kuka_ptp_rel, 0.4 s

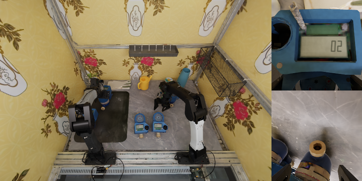R joints 19 123 101 -76 -24 16, 337 -117 82, -26 33 -91, -1 -94 -34, 69. L joints 7 104 78 -32 5 11, 456 351 125, 53 -2 -85, -7 -100 -2, 87. Camera -138 65 883, 65 1 -76, 0 -100 -1

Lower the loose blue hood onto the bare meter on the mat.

R: GRIP(68.0)
L: PTP_REL {A1 0.00, A2 -0.03, A3 -0.29, A4 0.28, A5 0.00, A6 0.00}
L: GRIP(70.8)
